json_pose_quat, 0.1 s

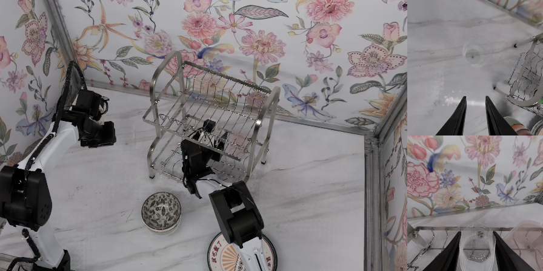R 556 -26 113, 96 -24 -12, -24 -97 2, 52. L 415 294 159, 43 -10 -90, 24 -95 22, 32. Camera -251 -175 1204, 58 14 -80, 24 -97 0
{"right": {"position": [0.556, -0.026, 0.113], "rotation": [0.087, 0.744, -0.085, 0.657], "gripper": 0.052}, "left": {"position": [0.415, 0.294, 0.159], "rotation": [0.082, 0.963, 0.141, 0.214], "gripper": 0.032}}

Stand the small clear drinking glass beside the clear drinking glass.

{"right": {"position": [0.517, -0.019, 0.129], "rotation": [0.086, 0.744, -0.086, 0.657], "gripper": 0.047}, "left": {"position": [0.402, 0.271, 0.168], "rotation": [0.128, 0.950, 0.076, 0.274], "gripper": 0.033}}
